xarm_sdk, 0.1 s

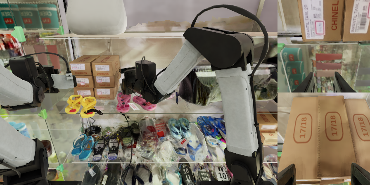R 411 78 119, 82 57 -2, -1 -1 -100, 66. L 349 335 156, 100 0 -1, -1 1 -100, 25. Camera -250 -3 336, 91 1 -41, 0 -100 -1
right.set_servo_cartesian([410.9, 77.6, 118.9, -91.0, -0.2, -55.5])
right.set_gripper_position(573)
left.set_servo_cartesian([348.9, 334.7, 156.3, -90.3, 0.3, -89.9])
left.set_gripper_position(214)

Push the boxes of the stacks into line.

right.set_servo_cartesian([433.3, 82.1, 124.1, -90.5, -0.4, -44.8])
right.set_gripper_position(538)
left.set_servo_cartesian([358.7, 335.6, 158.1, -90.1, 0.4, -90.1])
left.set_gripper_position(206)
